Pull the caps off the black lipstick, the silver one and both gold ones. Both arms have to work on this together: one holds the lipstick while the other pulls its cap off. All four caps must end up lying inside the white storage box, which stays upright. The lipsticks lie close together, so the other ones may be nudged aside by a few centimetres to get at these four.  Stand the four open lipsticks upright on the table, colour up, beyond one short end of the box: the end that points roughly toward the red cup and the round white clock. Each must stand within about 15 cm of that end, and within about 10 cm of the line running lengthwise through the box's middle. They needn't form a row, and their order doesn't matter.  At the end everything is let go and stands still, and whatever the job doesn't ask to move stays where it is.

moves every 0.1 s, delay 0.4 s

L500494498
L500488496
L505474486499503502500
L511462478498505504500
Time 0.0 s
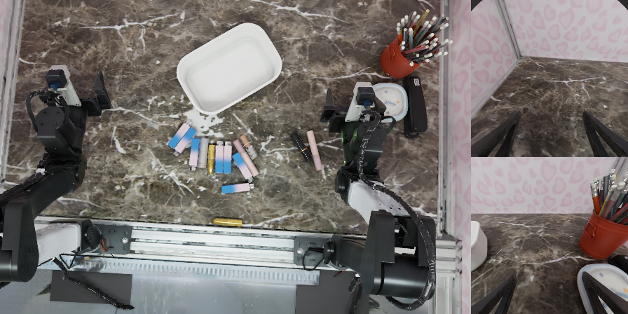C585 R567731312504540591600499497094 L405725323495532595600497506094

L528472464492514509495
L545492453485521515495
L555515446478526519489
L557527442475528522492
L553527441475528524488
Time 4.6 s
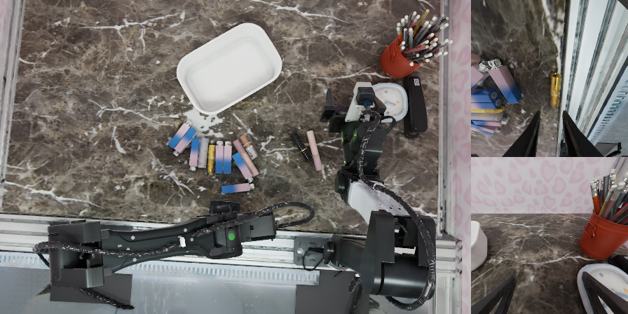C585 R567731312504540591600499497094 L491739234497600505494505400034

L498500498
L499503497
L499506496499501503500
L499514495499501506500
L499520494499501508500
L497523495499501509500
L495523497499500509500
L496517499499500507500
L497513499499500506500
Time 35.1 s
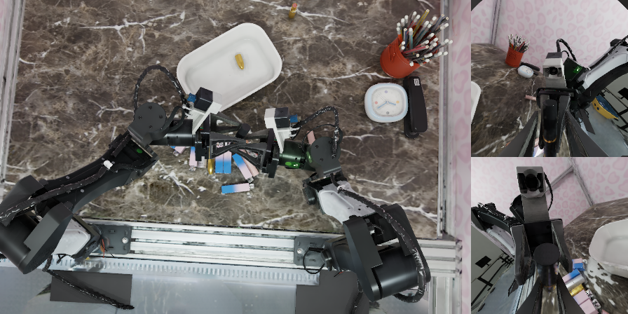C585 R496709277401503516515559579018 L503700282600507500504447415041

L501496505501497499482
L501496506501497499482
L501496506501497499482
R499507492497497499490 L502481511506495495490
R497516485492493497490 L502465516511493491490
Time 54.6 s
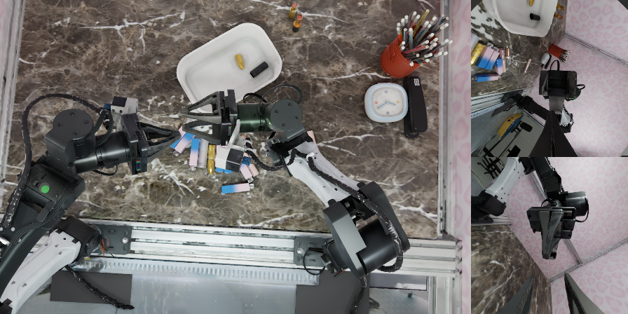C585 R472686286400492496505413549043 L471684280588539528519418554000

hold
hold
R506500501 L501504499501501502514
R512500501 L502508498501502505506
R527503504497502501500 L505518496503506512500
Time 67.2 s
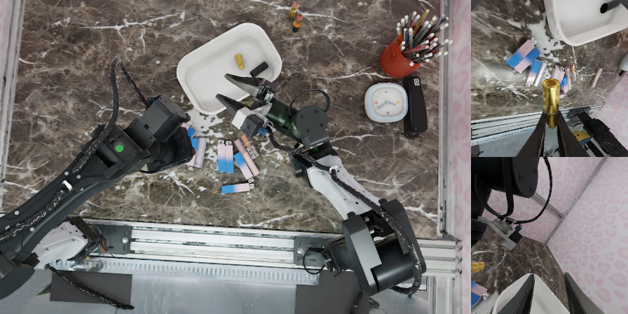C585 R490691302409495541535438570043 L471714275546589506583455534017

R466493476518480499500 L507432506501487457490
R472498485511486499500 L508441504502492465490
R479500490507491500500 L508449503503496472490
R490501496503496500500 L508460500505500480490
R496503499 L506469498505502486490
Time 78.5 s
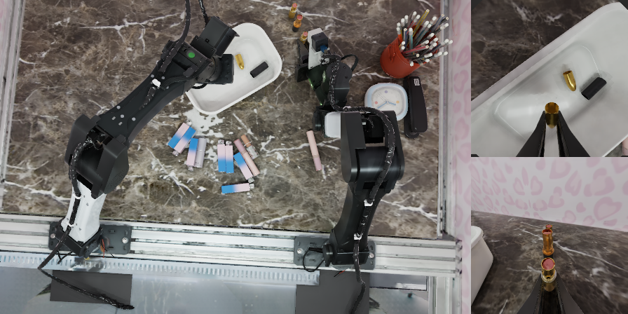C585 R542745351469530590595501533016 L489742328522595523598479493016

R503504499 L502501504
R502504499 L501501503
R502504499 L501501502
R502504499499500500521 L501501502
R502504499498500500521 L500501502
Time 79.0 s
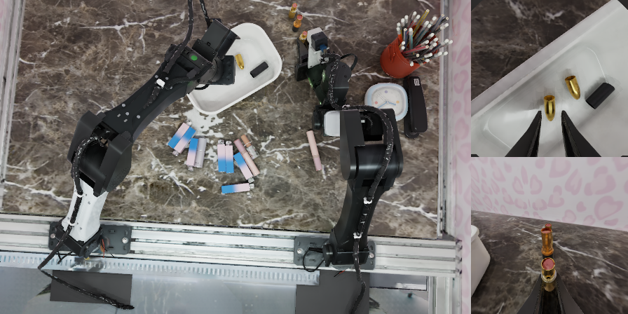C585 R542746351469529590595501533016 L491745330523594525597478493031

R502504499498500500517 L501501502
R503505498 L500502502
R503504499 L501501502
R502504499 L500502502
R503504499 L500495502
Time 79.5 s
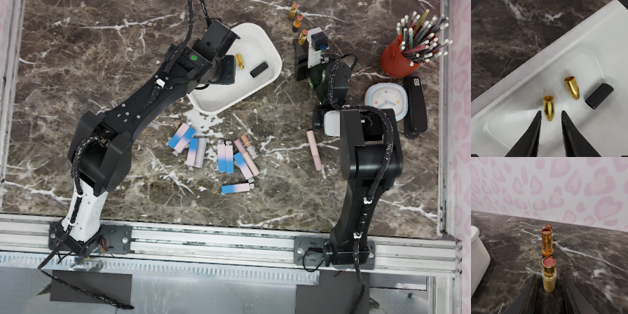C585 R541746351469529590595501533035 L491745330523594525597478492031

R503504499 L500489502
R504502493 L500471502
R506499488 L501453502
R510493476 L499436494502500499500
R513487466 L494430482
R516471457 L483449455503502502493
R515454456 L479463439506502501493
R512444458503498500500 L475479428508503501486
R510446461503498500500 L481486436511502498490
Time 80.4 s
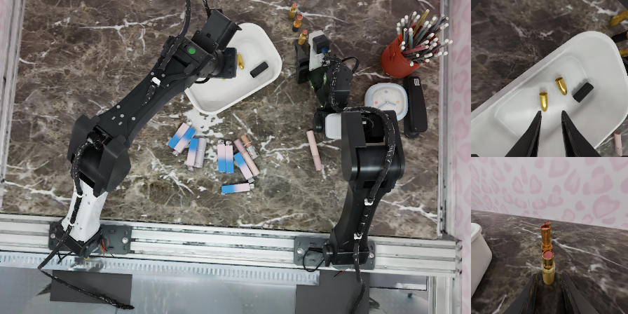C585 R543746348469531590595502532035 L491735331524594526597478492031

R506466468500497500508 L486491444513501496487
R504485474497497499508 L486493447514500495491
R500500482495497499500 L487495451513500496500
R499506486495497499500 L488498454512499497500
R498505489497497499500 L494508476508497500500
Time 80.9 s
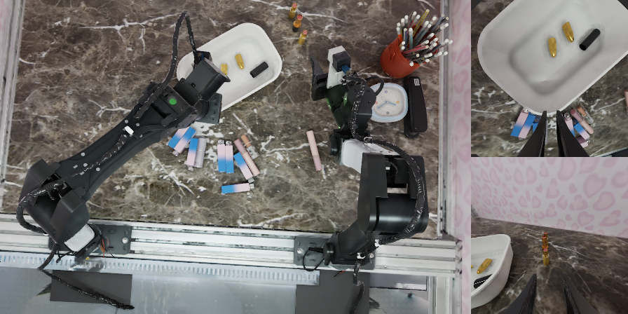C585 R550725332471527592595501530039 L480730298518595526598486483010

R498503491 L497519494503495503500
R499501492 L501520509501493504500
R499500492 L501520511500494504500
R499500492 L501510510500495502500
R499500492 L502499509502496499500
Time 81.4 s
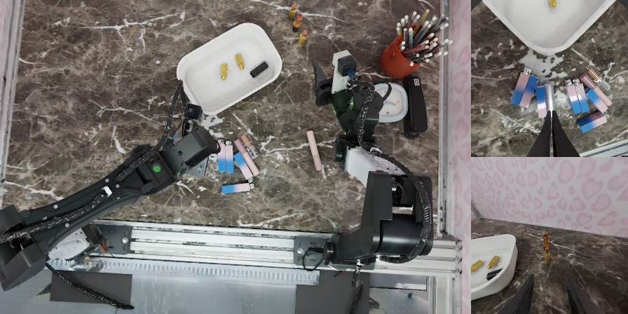C585 R551725330470530591595503531043 L475733279518593532597490476003

R499500492 L503493509503496497500
R499500492 L503492509503496497500
R499499494 L503492509503496497500
R499497497 L503492509502496497500
R499498499 L503492509502497497500
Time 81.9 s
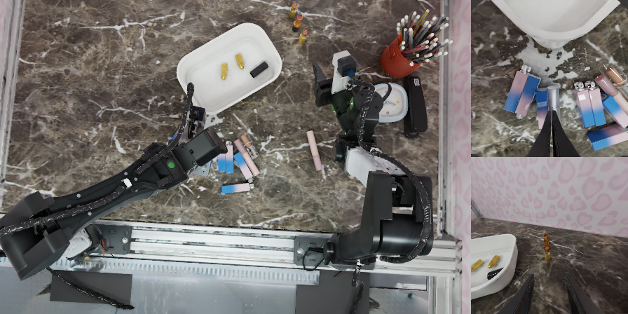C585 R550726329470530591595503531043 L474741279510595530598496479003

L503492508502497497500
L503493508502497497500
L503493508502497497500
L503493508502497497500
L503493508502497497500
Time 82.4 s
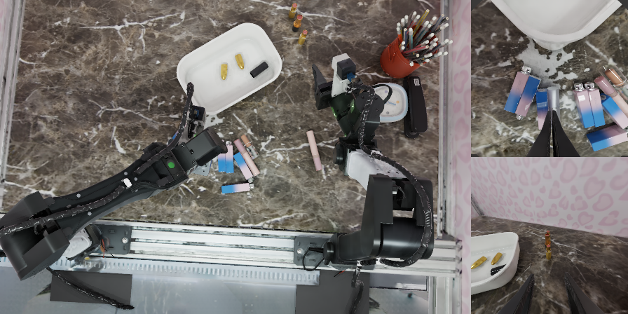C585 R550725328469530590595502532043 L474741279510595531598496479003

L503493508502497497500
L503493507502497497500
L503494505502498498500
L502496502
L501497502
L501497501
L501497501
L501497501
L501497501
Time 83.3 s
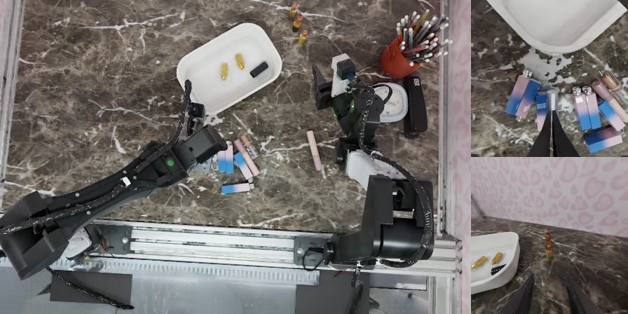C585 R550725328469530590595502532043 L475740281511594533598495482003

L501497501
L500498501
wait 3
L501502502500499500500
L501506504499499501500
L501510505498499503500
L500514505497499504500
L499516503497499504500
L498514501497499504500
L499510500498500503500
L500507500
L502506499
L505505498499502501500
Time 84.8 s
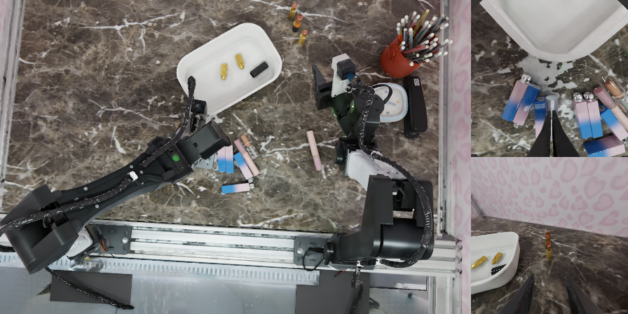C585 R550725328469530590595502532043 L476742283509594532599496483003

L509506497
L510506496499503501500
L512506495499504501500
L512506494499504501500
L508506495499503501500
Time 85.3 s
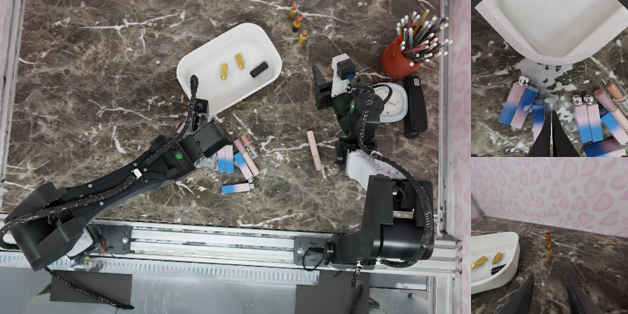C585 R550725328469530590595502532043 L477743284509594532599497483003

L505506496499502502500
L502502495499502501500
L500498494500502500500
L496495493500501499515
L494492493501501499515
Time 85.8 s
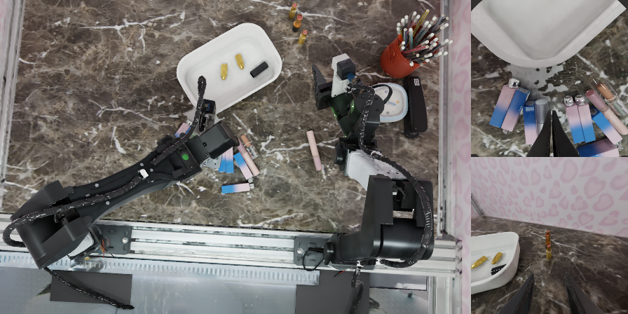C585 R550725328469530590595502532043 L480743283510594532598496481003

L492492493500501499521
L491496494500500500514
L491501494499500501507
L491505494
L493504494
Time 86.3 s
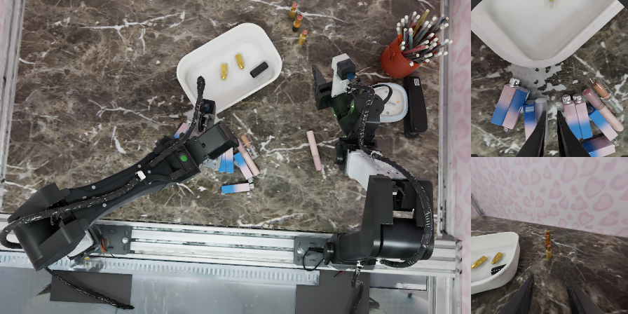C585 R550725328469530590595502532043 L481740283512594533598494481020

L494503494
L494503495
L494502495
L494502495
L494502495
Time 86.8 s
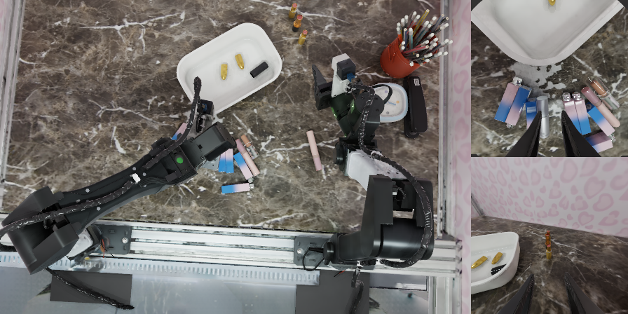C585 R550725328469530590595502532043 L480739283513593534598494481031

L494502495
L494502495
L496502495
L497502497
L498502498
L498502498
L498502498
L498502498
L498502498
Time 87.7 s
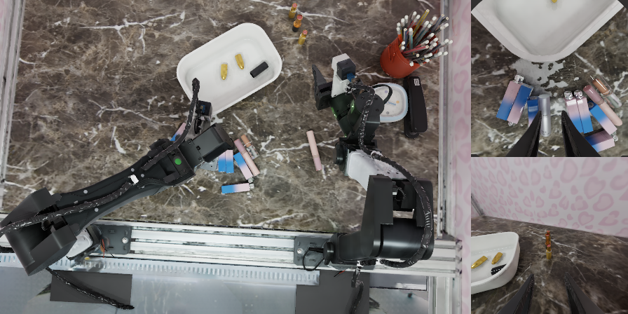C585 R550725328469530590595502532043 L479740282512593533598494481031

L499501498
L499501498
L499501498
L499501499
L498501499
L499501499
L499501498
L499501498
L499507498498501502500
L500513498497501504500
L500518498496501505500
L501521499496501506500
L501519499496501505500
L503514500497501504500
L504508501
L505507501
L507507500
L510507499499502501500
L514506498499503501500
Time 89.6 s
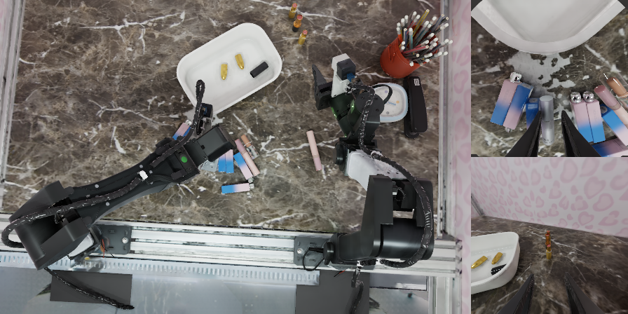C585 R550725328469530590595502532043 L478745281508595530598498481031

L516507497499504501500
L516507497499504501500
L514507497499503501500
L510507497
L508506498
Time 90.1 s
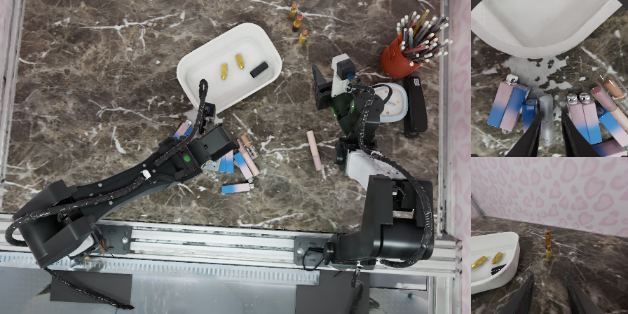C585 R550725328469530590595502532043 L480745282508595531598498480031

L505499498499502499500
L504492497500501498500
L498489497501501497500
L492485497501500496500
L487489498501499498500
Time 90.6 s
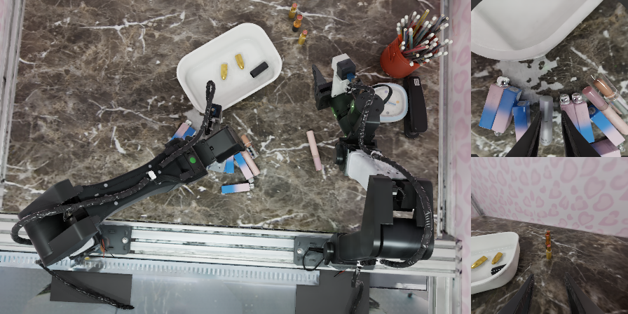C585 R550725328469530590595502532043 L483745281509595531598498478031

L488495500500498499500
L491501501
L494504500
L497502500
hold
hold
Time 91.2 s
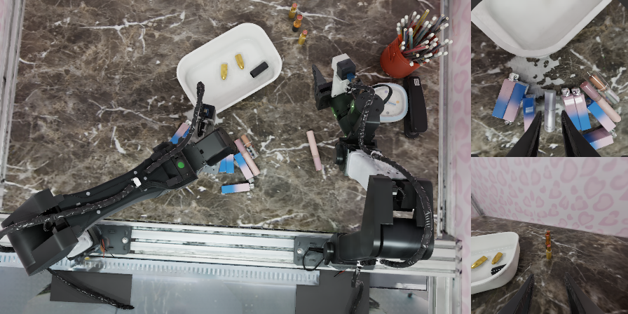C585 R550725328469530590595502532043 L480740281512594533598495479031

L501502504
L503503508499499500500
L505506508499499501500
L508509507498500502500
L508515505497500503500
L506519504496500504500
L504521504496500505500
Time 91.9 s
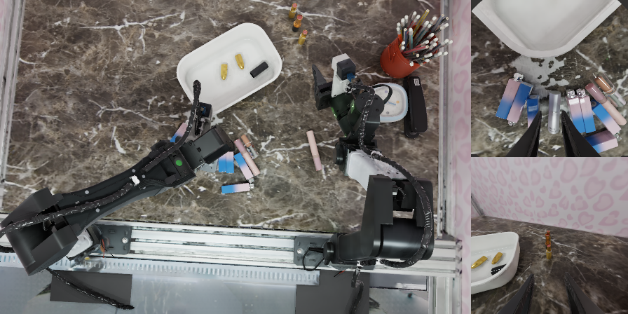C585 R550725328469530590595502532043 L479740282511594533598495480031

L505521505496500504500
L505518504497500504500
L504515504497500503500
L505510503
L504507503
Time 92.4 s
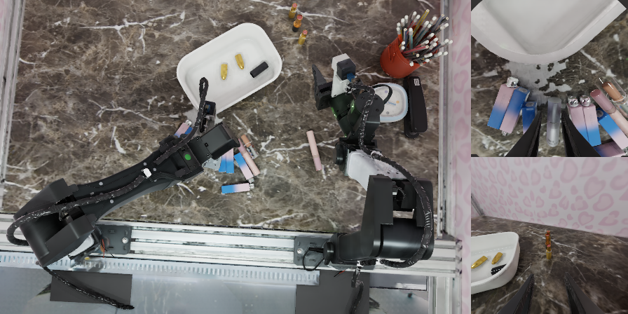C585 R550725328469530590595502532043 L480745283507595531598499481031

L504506502499500501469
L504506502499500501469
L504506502499500501480
L504506502499500501481
L504506502499500501480
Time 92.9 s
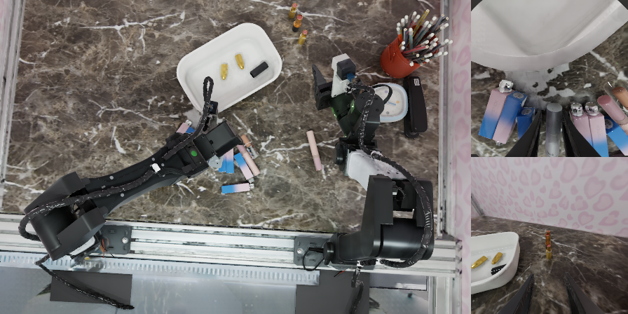C585 R550725328469530590595502532043 L480748283505596529598501481026

R497498496499499503500 L503500501
R494496492497498505500 L502493500
R485492481494495512500 L500475496498501499490
R477489471490493519500 L500458494498501498490
R468487460486489527500 L505443494496505486490
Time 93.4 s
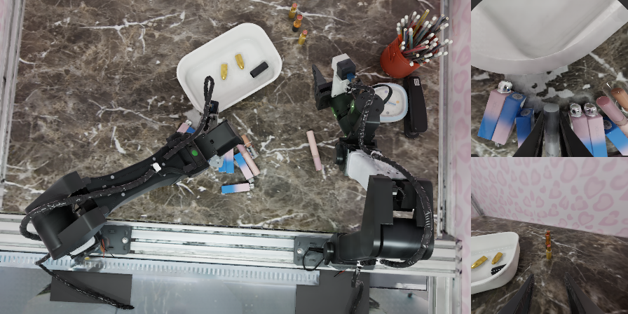C585 R550725328469530590595502532043 L481748284505596529598501481021

R462486453482487532500 L510433496494509475490
R456487448479484536500 L513437497491513467490
R453487446478483537500 L517447497490516464490
R453488446476483538500 L522456494489519463490
R454487446476483538500 L526459492489521461490
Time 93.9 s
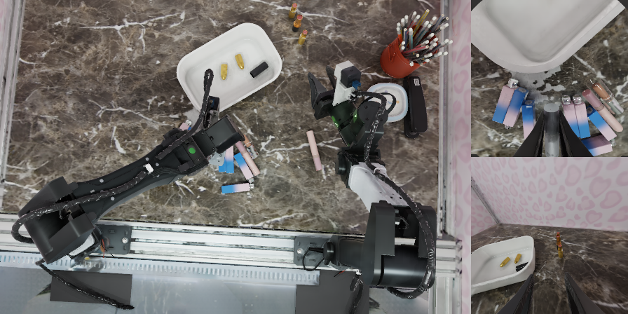C585 R545718319458528586591519538043 L482738284511596527598495480021

R455485446476483538500 L529454493490522458490
R456482447477483538500 L530448494492522456490
R457477448478484538500 L530443493494522454490
R459472450480484538500 L530440492494522453490
R459469455481485536500 L527442491495520456490
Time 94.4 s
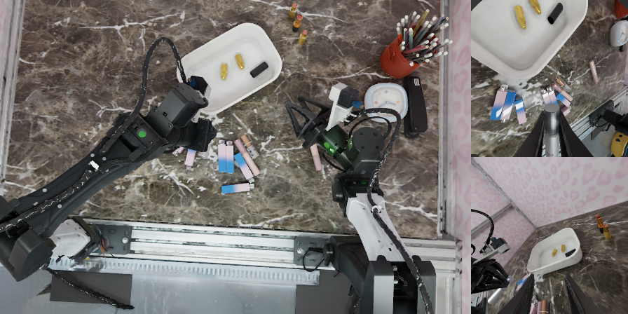C585 R528710299432520570564562545043 L485720287550586513585454474021

R459467461483486534500 L524445492496519459490
R460470479487488525500 L518457492497516468490
R463475496490491517500 L513468492497513475490
R472482510493495510500 L508478493498510483490
R478481515497497507500 L505485493499508488490
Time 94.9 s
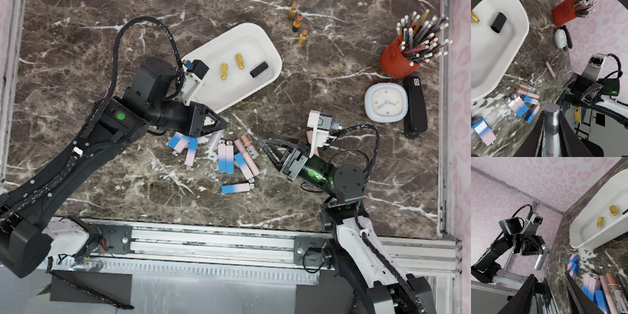C585 R510704277413501549520592534043 L493704288585553494549418470021

R488485513500500505500 L503489495501506491490
R494491509500501503500 L502492495501505493490
R497494506 L501494496501504494490
R498494506 L501494495501504495490
R498494506 L501495496501504495490
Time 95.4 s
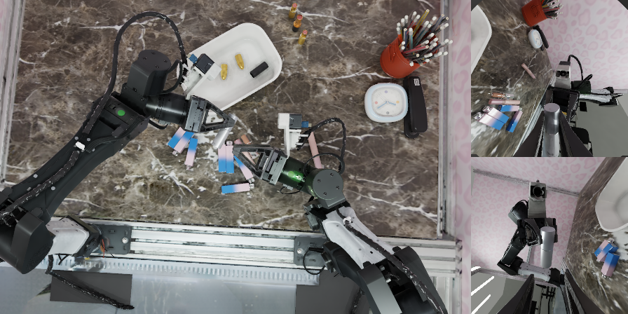C585 R496699273407492536500597523043 L497696288593534485528409470021

R498494506 L500495496501504495490
R498494506 L500495495501504495490
R498494506 L500495495501504495490
R498495505 L501495496501504496490
R498497504 L501495496501504496490
R499500502 L501494496501504495490
L501494496501504495490
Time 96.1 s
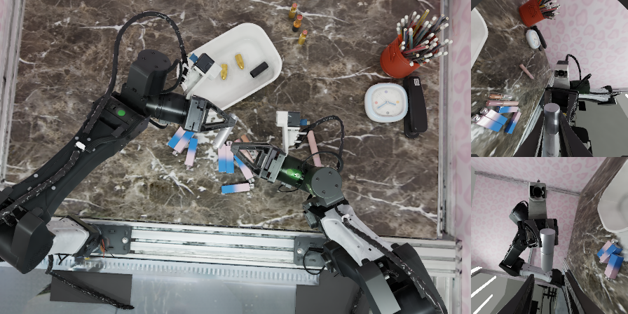C585 R496698274407491536499597523043 L497696288593532484527409470020

L501494496501504495490
L501494496501504496490
L501495496501504496490
L500496496501503496490
L500496497501503496490
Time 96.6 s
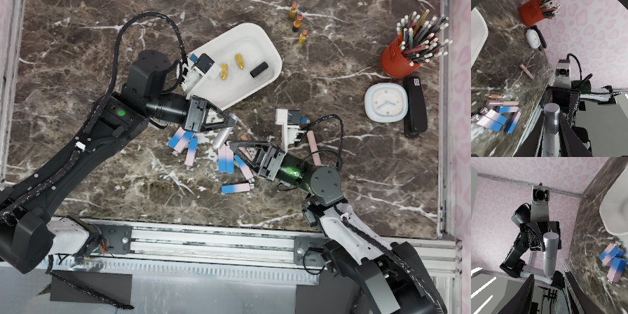C585 R496697275408490537499597523043 L497696288593532484527408470020

L500497497501503497490
L500496497501503497490
L500497498501503497490
L500497498501502497490
L500497498501502497490
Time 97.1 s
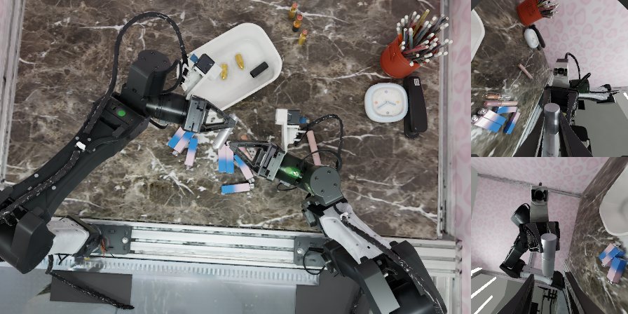C585 R495697275408490537499597523043 L497695287594531483525408470020

L500497498501502497490
L500497497501502498490
L500497497501502498490
R497499502 L500499498501501499490
R494499504500499500500 L500500499500500500490
R489497507500498500500
R485497510500497500500
R486497509500497500500
R489498507
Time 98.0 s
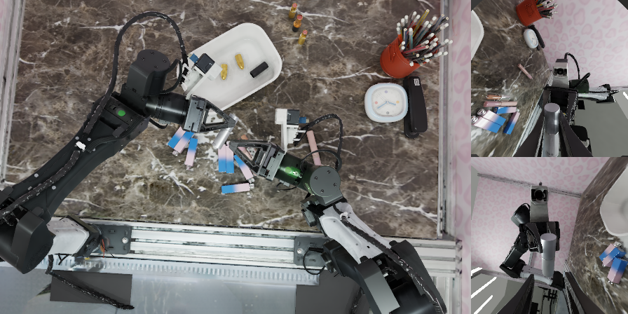C585 R495697275408490537498597523043 L497695287594531483524408469020

R495500503
R498501501
R499502500499500499460
R500502500499500499460
R500502500500500500478
